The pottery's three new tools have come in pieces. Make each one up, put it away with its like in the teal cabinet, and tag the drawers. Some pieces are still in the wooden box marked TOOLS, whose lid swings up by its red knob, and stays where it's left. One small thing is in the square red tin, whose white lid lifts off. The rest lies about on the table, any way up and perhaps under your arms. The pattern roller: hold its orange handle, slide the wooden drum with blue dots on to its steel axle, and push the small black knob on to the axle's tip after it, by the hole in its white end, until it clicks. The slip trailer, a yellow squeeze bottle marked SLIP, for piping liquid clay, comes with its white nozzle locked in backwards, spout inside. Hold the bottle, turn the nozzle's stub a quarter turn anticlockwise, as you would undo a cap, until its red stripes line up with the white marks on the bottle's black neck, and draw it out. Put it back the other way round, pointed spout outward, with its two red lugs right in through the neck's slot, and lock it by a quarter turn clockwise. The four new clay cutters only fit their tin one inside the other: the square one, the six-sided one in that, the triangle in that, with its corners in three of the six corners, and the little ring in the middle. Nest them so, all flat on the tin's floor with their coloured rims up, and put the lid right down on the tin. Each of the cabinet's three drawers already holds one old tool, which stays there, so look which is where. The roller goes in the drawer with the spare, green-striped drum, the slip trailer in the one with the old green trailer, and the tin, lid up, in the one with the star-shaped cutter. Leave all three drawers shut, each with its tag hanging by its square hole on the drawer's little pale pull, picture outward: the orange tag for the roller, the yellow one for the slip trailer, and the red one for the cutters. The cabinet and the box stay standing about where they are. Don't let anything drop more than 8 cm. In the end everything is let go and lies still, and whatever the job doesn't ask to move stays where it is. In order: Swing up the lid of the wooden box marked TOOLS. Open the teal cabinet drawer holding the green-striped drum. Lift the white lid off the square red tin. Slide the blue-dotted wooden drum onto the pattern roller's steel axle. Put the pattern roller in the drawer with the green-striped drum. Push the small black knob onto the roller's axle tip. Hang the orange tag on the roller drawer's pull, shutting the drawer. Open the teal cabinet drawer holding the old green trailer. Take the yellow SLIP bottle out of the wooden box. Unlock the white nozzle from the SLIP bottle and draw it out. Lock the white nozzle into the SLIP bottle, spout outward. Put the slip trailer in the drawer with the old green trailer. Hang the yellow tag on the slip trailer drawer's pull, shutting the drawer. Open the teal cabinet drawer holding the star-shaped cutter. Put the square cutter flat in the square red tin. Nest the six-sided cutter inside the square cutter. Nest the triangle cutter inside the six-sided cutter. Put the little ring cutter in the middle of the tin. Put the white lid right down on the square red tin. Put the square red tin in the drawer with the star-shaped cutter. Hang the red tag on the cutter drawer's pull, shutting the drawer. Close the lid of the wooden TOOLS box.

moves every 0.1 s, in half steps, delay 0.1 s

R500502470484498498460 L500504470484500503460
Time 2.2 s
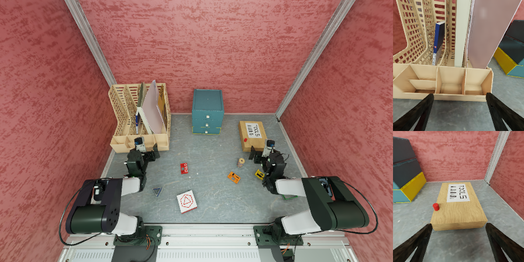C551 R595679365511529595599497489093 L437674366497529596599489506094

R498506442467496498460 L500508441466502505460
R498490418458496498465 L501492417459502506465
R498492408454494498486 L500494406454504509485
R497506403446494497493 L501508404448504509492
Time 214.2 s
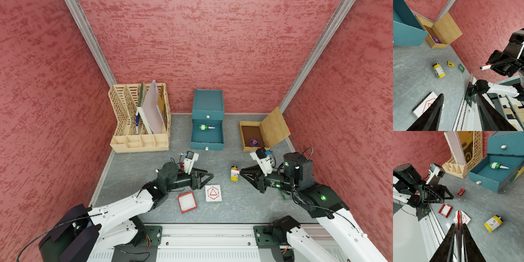C551 R549643313426550545564534569012 L519657316593523527535424446059

R591524491480544467490 L535546515466478541500
R591526489478544466490 L531546514467478543500
R592524487479542465490 L529548513470478547500
R591522484479542465490 L528546510474478548500
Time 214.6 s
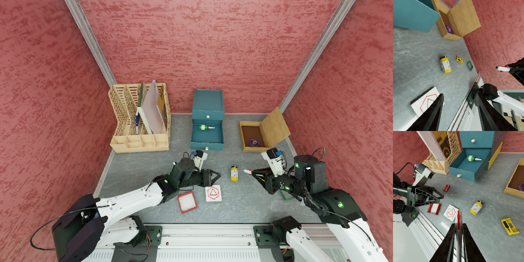C551 R562644312444562555582528550012 L526663318585545529553424463059

R593522485479540465490 L526546510478480549500
R593524485477540464490 L523546508481480553500
R595524486477538464490 L521546508484482556500
R593520485477536464490 L519544507488484557500
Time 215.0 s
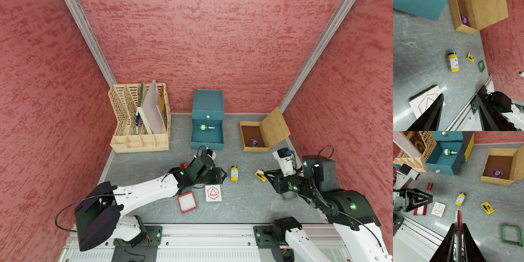C551 R575645312467573559594519529012 L534668320570565529571434476059

R590516488476534466490 L517542506491486559500
R585512489478532468490 L513542505493486561500
R574512489479528471490 L509542503496488563500
R569510487480526473490 L506542502500490564500
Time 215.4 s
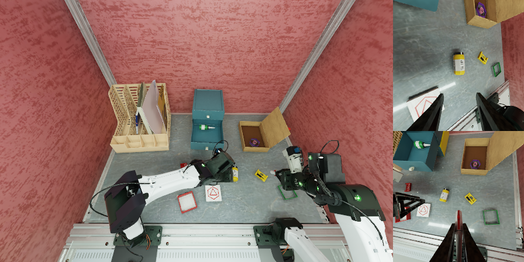C551 R588645312488582556599508509012 L542673323551581528586452483059

R545508487486516480490 L501540503504492565500
R528506487490508486490 L501538503505492568500
R516506487493502491490 L507534505508496558500
R511504487496502492490 L508530503510498548500
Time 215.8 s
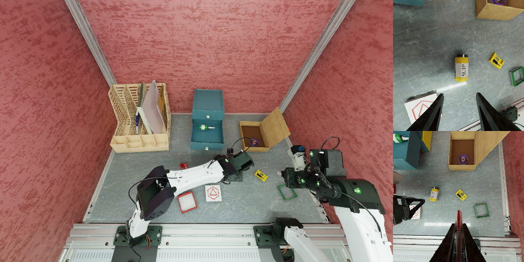C551 R593646311498585552600502501012 L550678325529591530596475485059

R510504489496502494490 L502526501510500542500
R508502490496500494490 L494516500509500533500
R507502492 L491518501507500526500
R504500495 L485520499507500522500
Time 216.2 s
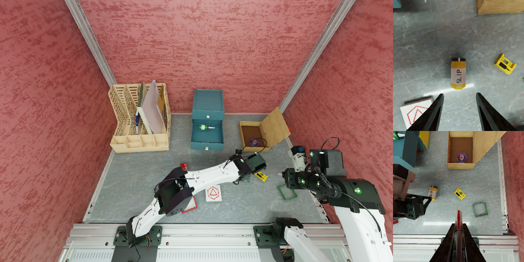C551 R594646310500586551600500501012 L555682326516593533598489484059

R503500497 L489522500506500517500
L494522498505500515500
L497518497505502515500
L501516498506502513500
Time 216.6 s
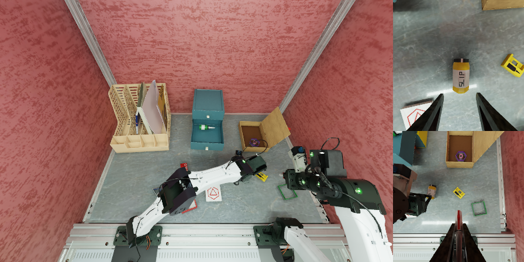C551 R595646310501587550600499501012 L555686327512593534599493485059

L501514498506502513500
L499514497506502513500
L495510496504502512500
L491506495504502512500
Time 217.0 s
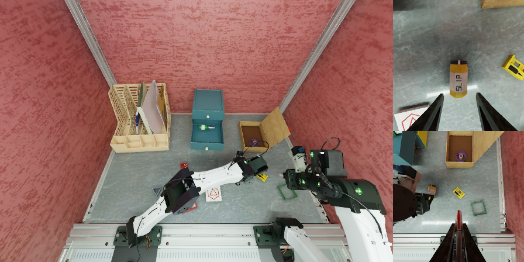C551 R595646310501587550600499501012 L556688327511593534599494484059

L491502495505502510500
L491500495505502510500
L491502495505502510500
L491502495505502510500
L491502495503502510500
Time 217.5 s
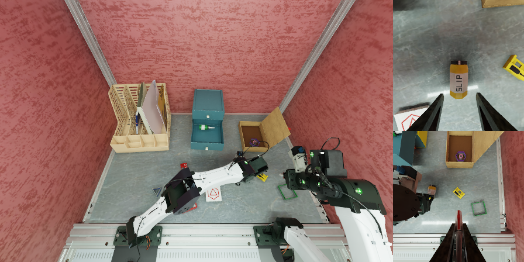C551 R595646310501587550600499501012 L556688327510593535599495484059

L493502495502502507500
L494502498
L496500501
hold
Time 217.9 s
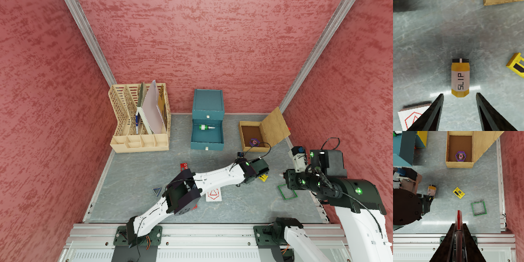C551 R595646310501587550600499501012 L555689327507593536599498484059

hold
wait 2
L506514513
L511524521501504498500
L513532528
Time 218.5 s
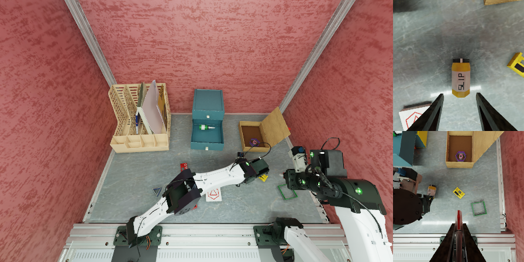C551 R595646310501587550600499501012 L556689327507593536599499483059

L514528524
L511522528
L509514527
L509512522500500494500
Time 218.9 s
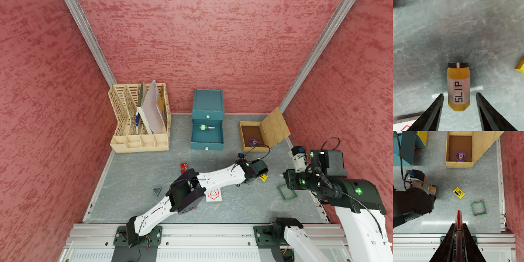C551 R595646310501587550600499501012 L557694329506593536598501481059

L508514520
L506516519
L504518518
L503518516
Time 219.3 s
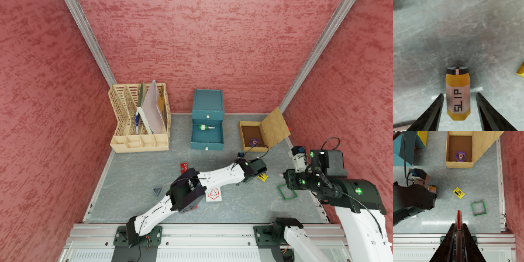C551 R595646310501587550600499501012 L557696331507593537598500480059

L502514511
L501512509
L500510506
L498512506
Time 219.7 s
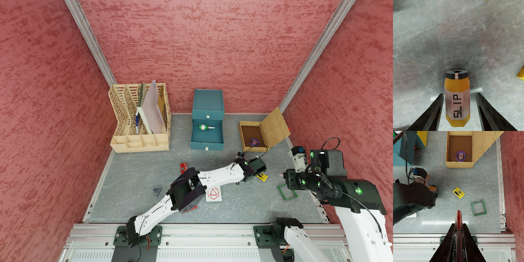C551 R595646310501587550600499501012 L558697332508592537598500480059

L498512506
L498512506
L497512503
L498510499
L499508497
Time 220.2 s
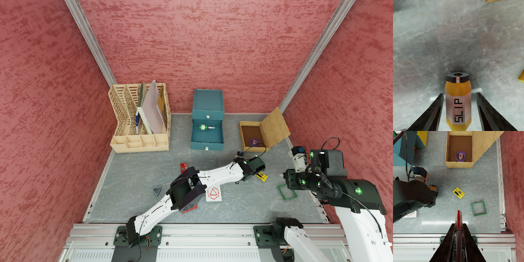C551 R595646310501587550600499501012 L558697333508593537598499481059

L501504496
hold
hold
hold
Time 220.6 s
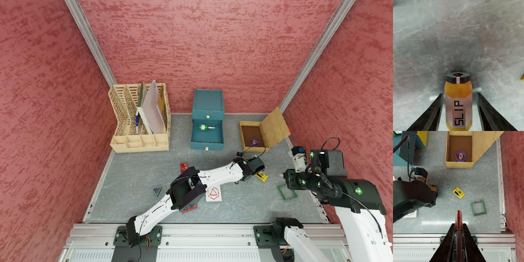C551 R595646310501587550600499501012 L558698333508593536598498481059

L500498500499500502460
L500498500499500502460
L500498500500500500460
L500498500500500500463
